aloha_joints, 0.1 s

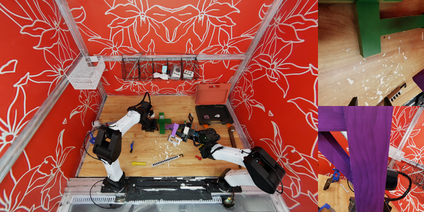R joints 39 78 26 70 -35 -16, 227 -6 284, 27 93 26, 83 -36 44, 22. L joints -22 101 76 -52 25 -21, 314 94 101, 2 -47 -88, -8 -88 47, 31. Camera -138 59 881, 65 1 -76, 0 -100 -1
[-0.383, 1.771, 1.335, -0.910, 0.440, -0.368, 0.33, 0.674, 1.355, 0.451, 1.226, -0.614, -0.274, 0.23]

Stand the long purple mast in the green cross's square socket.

[-0.433, 1.710, 1.176, -0.542, 0.147, -0.227, 0.32, 0.674, 1.355, 0.451, 1.226, -0.614, -0.274, 0.00]
